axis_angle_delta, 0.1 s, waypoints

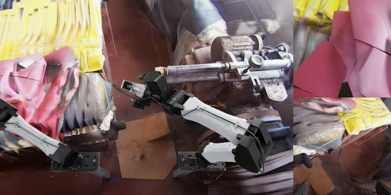R 268 13 213, 55 61 -58, 83 -34 44, 95. L 345 744 140, 46 18 -87, 35 -94 -1, 0. Camera -123 -27 887, 46 -1 -89, -1 -100 1

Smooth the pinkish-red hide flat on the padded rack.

right position: -0.1 0.6 0.4; rotation: 0.99 -0.12 0.06 1.5
left position: 0.0 -0.1 -0.2; rotation: -0.85 -0.42 -0.31 1.2
